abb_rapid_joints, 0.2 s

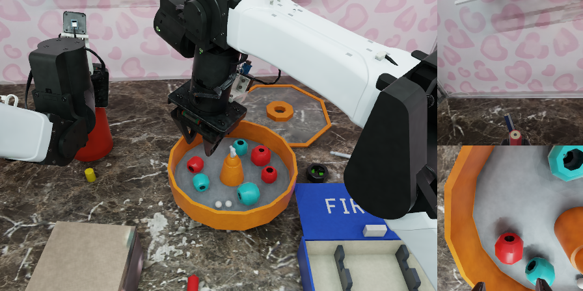R joints 39 141 144 -84 -3 78, 383 20 123, 9 15 -98, -61 -77 -18, 37. L joints -16 109 60 38 -29 8, 528 236 177, 96 23 -17, 19 -96 -23, 6. Camera -56 19 543, 71 -4 -70, -6 -100 0
T_ROB_R: MoveAbsJ [39.5,140.6,143.8,-83.9,-3.3,77.9], vmax, fine, tool0;
T_ROB_R: g_MoveTo 36.8;
T_ROB_L: MoveAbsJ [-16.5,109.1,59.6,38.1,-29.4,7.7], vmax, fine, tool0;
T_ROB_L: g_MoveTo 5.9;

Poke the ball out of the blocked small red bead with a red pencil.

T_ROB_R: MoveAbsJ [39.5,140.1,143.5,-83.4,-3.2,78.1], vmax, fine, tool0;
T_ROB_R: g_MoveTo 36.5;
T_ROB_L: MoveAbsJ [-16.2,110.2,58.6,40.6,-27.9,8.6], vmax, fine, tool0;
T_ROB_L: g_MoveTo 0.0;
